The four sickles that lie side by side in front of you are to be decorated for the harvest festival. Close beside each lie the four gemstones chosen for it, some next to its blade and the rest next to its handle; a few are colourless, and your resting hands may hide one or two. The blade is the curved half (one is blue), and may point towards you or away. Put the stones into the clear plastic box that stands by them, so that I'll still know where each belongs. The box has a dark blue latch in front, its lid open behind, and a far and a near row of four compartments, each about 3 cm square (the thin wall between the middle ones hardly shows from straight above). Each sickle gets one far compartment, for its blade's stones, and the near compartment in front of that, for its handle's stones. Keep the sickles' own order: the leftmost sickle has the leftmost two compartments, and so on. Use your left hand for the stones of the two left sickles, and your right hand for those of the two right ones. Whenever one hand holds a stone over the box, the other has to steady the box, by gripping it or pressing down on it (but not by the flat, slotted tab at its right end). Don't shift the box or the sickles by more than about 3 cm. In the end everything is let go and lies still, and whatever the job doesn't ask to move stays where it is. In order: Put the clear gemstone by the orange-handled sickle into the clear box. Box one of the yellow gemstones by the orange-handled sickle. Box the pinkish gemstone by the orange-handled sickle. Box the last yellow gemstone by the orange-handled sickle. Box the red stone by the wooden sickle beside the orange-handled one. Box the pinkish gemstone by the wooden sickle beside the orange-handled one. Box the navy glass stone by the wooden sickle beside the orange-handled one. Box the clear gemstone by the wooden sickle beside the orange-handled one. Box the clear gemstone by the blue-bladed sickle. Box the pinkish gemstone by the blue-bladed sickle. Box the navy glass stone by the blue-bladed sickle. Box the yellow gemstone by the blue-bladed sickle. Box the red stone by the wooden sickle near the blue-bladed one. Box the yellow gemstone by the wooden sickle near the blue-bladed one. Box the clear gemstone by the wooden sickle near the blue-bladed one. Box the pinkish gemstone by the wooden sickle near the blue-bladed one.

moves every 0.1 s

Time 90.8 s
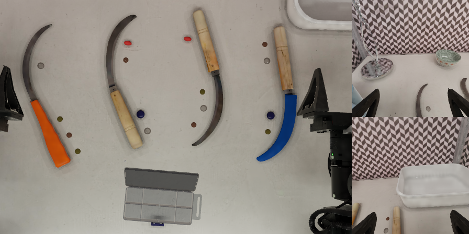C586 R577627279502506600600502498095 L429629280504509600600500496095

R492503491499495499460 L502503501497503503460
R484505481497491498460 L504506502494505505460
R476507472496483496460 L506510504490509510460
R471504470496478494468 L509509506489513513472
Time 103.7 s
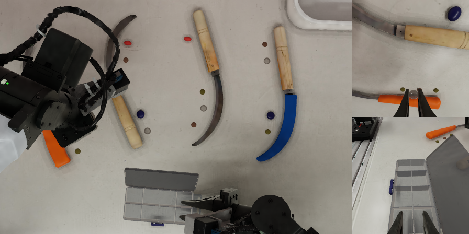C586 R510659218412547509508497600025 L464654260504600503554500416012

R501503498 L515478474510483493500
R501503499 L515480473510482494500
R501503499 L515481473510482494500
R501502498 L515481473510482494500
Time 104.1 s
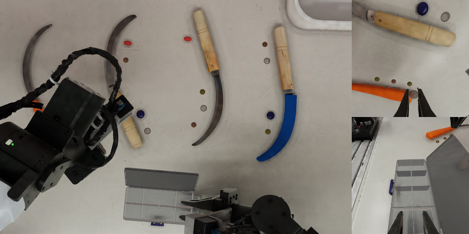C586 R510659218412547509508497600025 L468652248506600507564501423012

R502503498 L514481474510482494500
R502502498 L514482474510481495500
R501502498 L514483474509481495500
R502503498 L515485475509480495500
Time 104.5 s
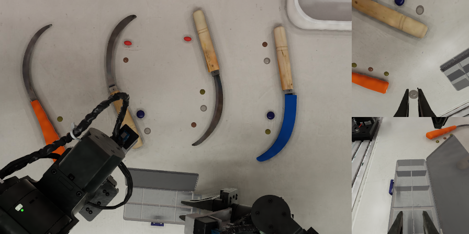C586 R510659218412547509508497600025 L474649234509599512574502433012

R502502498 L516487475509480495500
R501502498 L518492478509479495500
R501502498 L520497482509479495500
R502503498 L519502491510478494500
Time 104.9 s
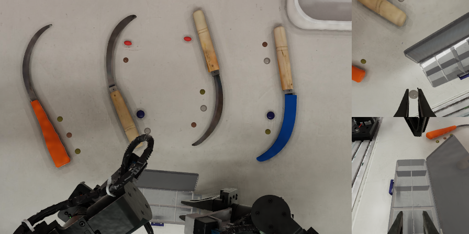C586 R510659218412547509508497600025 L480650224508598516582503442012

R502502498 L519504497510478494500
R502502498 L517505505510479494500
R501502498 L516506508510480494500
R501502498 L513506511509483495500
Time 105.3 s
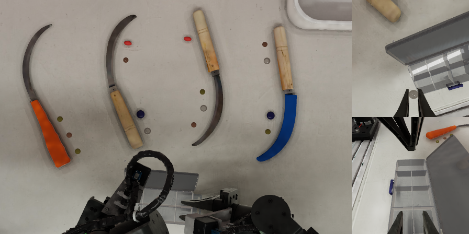C586 R510659218412547509508497600025 L485654220508597522591502458012

R502502498 L511505511508487496500
R502503498 L509501512507491496500
R502502498 L505497511507494497500
R502503498 L503495510506496498500
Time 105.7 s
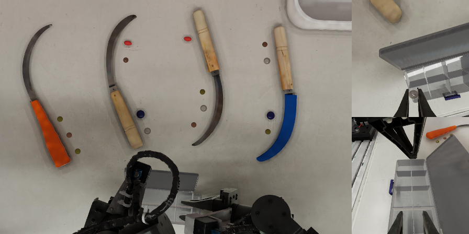C586 R510659218412547509508497600025 L487656221508597525594501466012

R501503498 L502495509506498499500
R501503498 L502498509505498499500
R502502498 L501502509505499499500
R502502498 L501505507504499499500
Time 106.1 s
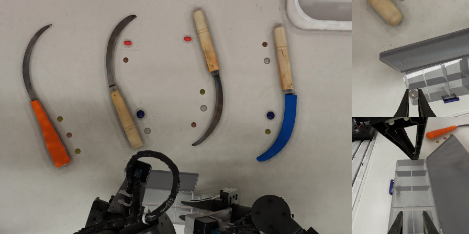C586 R510659218412547509508497600025 L488657222509596526594501467012

R502502498 L500507506504499500500
R501502498 L501506507504499500500
R501503498 L502505507504499499500
R502503498 L502503506504499499500
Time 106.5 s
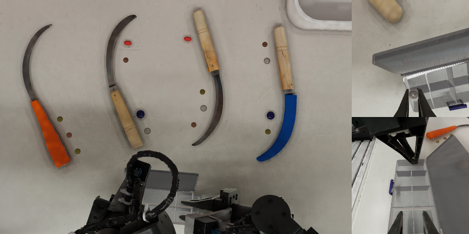C586 R510659218412547509508497600025 L487660222508596526594501467012

R502502498 L502500506504500499500
R501502498 L502498506503500499500
R502502498 L501497506503500500500
R502503498 L501497505
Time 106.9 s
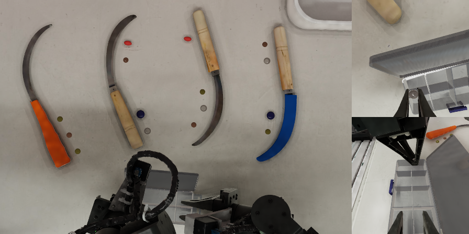C586 R510659218412547509508497600025 L488660222509596527594501467012

R502503498 L500498505
R501502498 L500497505
R502503498 L501498504
R502503498 L501498503
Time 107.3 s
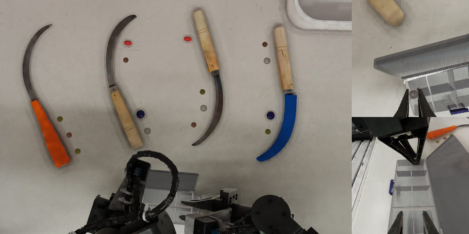C586 R510659218412547509508497600025 L487660223508595529595502467012

R501502498 L501498502
R501502498 L501498501
R501502498 L502498501
R502502499 L502499501
R502502499 L502498501
R501502499 L502498501
L502499501
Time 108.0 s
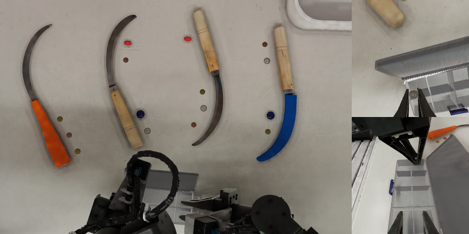C586 R510659218412547509508497600025 L487660223508595529594502467012

hold
R501501499
hold
L500499500500500499514
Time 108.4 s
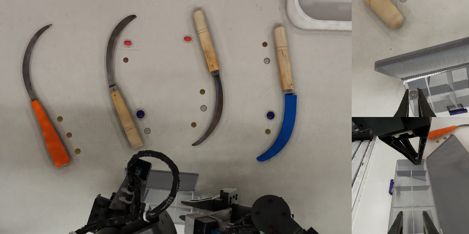C586 R510659218412547509508497600025 L488660223508595529594502467014

L500498500500500499513
L500486500500500500509
L500475499
L491471504499502500500
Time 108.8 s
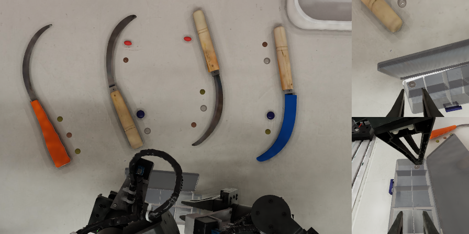C586 R510659218412547509508498600025 L489656224509595530594502467024

L480473508498505501500
L468480512496509503500
L464485514494512505500
L465488514493516505500
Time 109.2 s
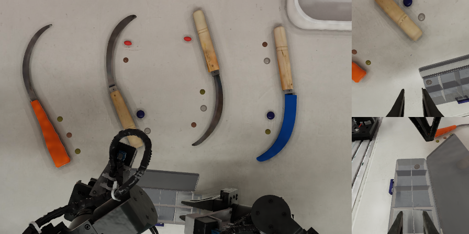C586 R510659218412547509508498600025 L480650230507596528593504463024

L467489513493519504500
L469491514493520503500
L471493516493521502500
L474495518493521502500
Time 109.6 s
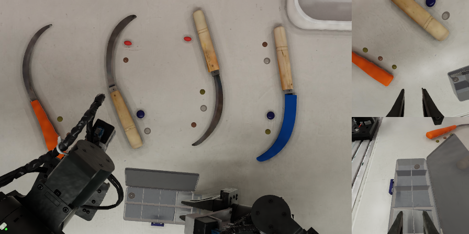C586 R510659218412547509508498600025 L468648238506597522587506451024

L476498520493521502500
L478504521492522502500
L479508521492521502500
L481510522492521502500
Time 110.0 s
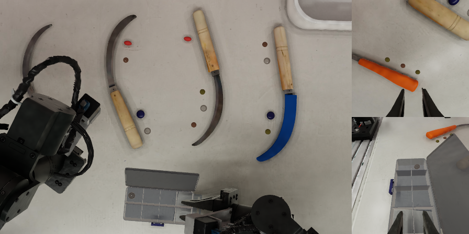C586 R510659218412547509508498600025 L459649248504599516578507438024

L483510523492521502500
L485513522493521501500
L486515519493520501500
L490517513493519501500
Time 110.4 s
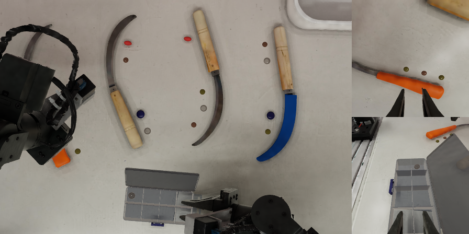C586 R510659218412547509508498600025 L452654257501600510567506426024

L494517510493519501500
L497516505493518501500
L498515502493517501500
L499514499494513500500
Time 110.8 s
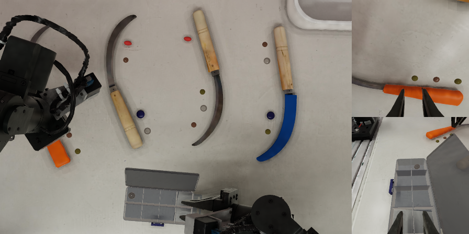C586 R510659218412547509508498600025 L451659261499600504553504415024

L499513497495510500500
L499511496496506500500
L500510497497503499500
L500507497
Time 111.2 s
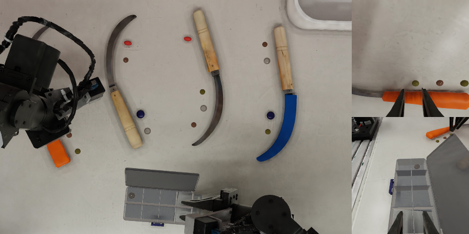C586 R510659218412547509508498600025 L450662261498600502547502412024

L500505497
L500504496
L500504495
L500504495
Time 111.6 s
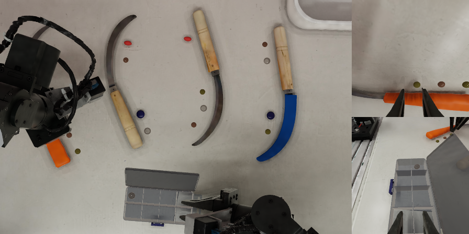C586 R510659218412547509508498600025 L450662261498600502547503412024

L500504495497500499500
L501507495
L501509495
L502510495
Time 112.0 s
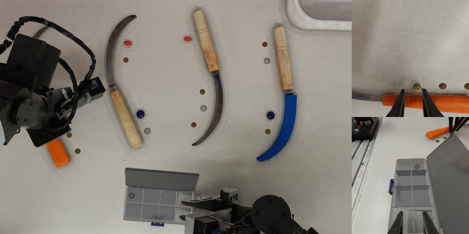C586 R510659218412547509508498600025 L450664261498600501547502412024

L502510496
L502507496
L502505496
L502503496
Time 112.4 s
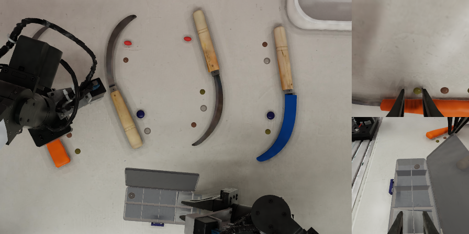C586 R510659218412547509508498600025 L450665261498600501547502412024

L502502495
L502502495
L502502495
L501502496
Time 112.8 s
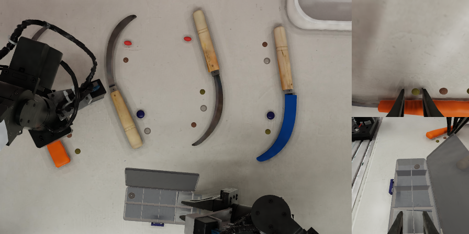C586 R510659218412547509508498600025 L450666261499600500547501412024

L501500498
hold
hold
hold
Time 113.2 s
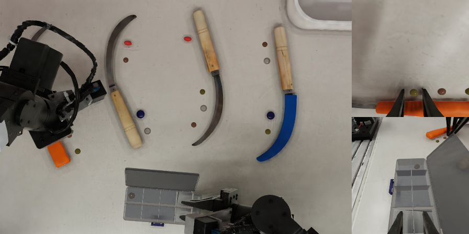C586 R510659218412547509508498600025 L450666260499600500547500412024

hold
L500499500501500500482
L500500500500500500482
L500499500500500500492
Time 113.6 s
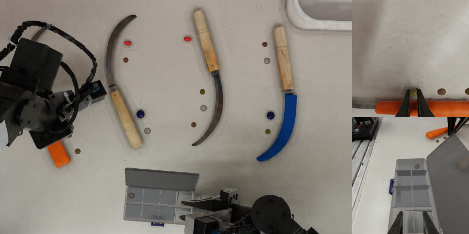C586 R510659218412547509508498600025 L450666260499600500547500412010

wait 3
L501493500501498499500
L501487499501497499500
L507475492503494498500
L513464485504490497500
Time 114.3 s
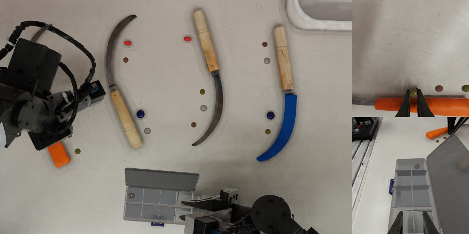C586 R510659218412547509508498600025 L450664259500600500549500413010

L520463477505487496500
L526470469504486496500
L528482463502485496500
L527488463502484496500
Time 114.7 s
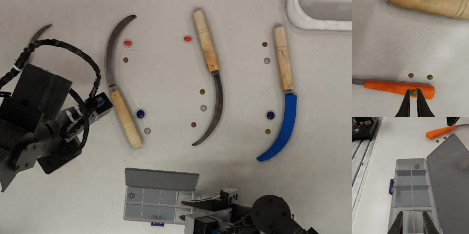C586 R510659218412547509508498600025 L458655250503600506557503418010

L527490465503483496500
L528490468504482496500
L529491470506482495500
L528492470506481496500
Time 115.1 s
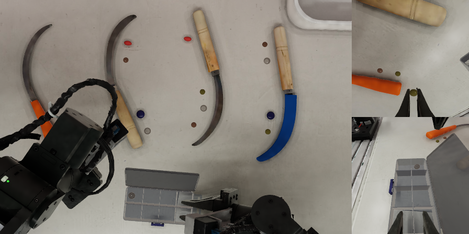C586 R510659218412547509508498600025 L466653239505600507565502424010

L527493471507481496500
L527493472507480496500
L525494473508480496500
L523494474508479495500
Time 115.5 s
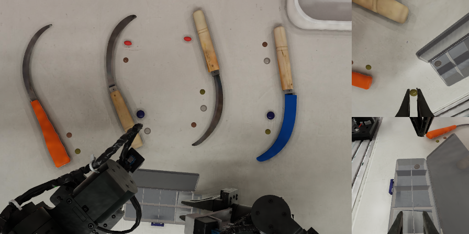C586 R510659218412547509508498600025 L476652225507599511574502433010

L520496478509479495500
L518498483509479495500
L515501490509479495500
L514503494509480495500
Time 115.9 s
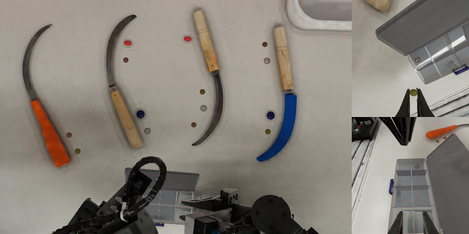C586 R510659218412547509508498600025 L482653217508598516583502444010

L513504499509480495500
L512505502509481494500
L511506505509482495500
L508508505509483496500
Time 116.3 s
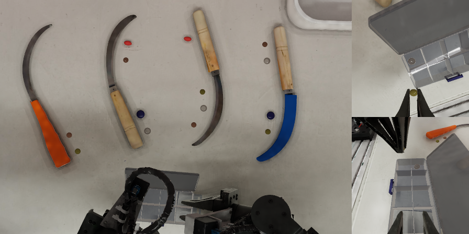C586 R510659218412547509508498600025 L484655215510597521589501455010

L508507506508486497500
L507507507507490498500
L506504508506493498500
L504502507505495499500
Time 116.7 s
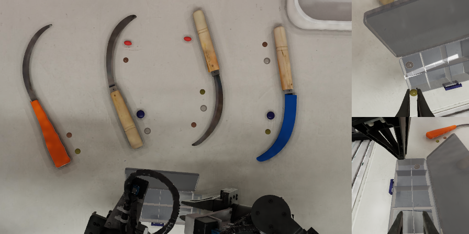C586 R510659218412547509508498600025 L486657215509596525593500464010

L502501506505497499500
L502501505505498500500
L501504505504498500500
L501506505504498501500
